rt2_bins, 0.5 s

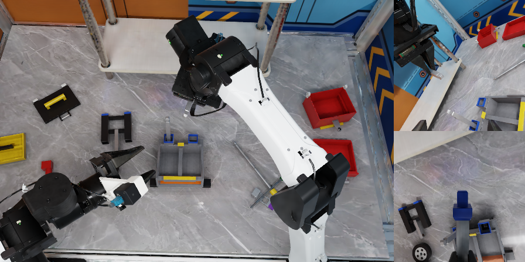R 372 -38 227, 35 15 -92, -25 -94 -25, 10. L 200 57 236, 61 -78 -15, -65 -39 -65, 53. Camera -43 -40 890, 43 -1 -90, 2 -100 2

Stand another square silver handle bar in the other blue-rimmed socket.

0 105 139 132 190 164 133 255 139 111 130 129 124 128 110
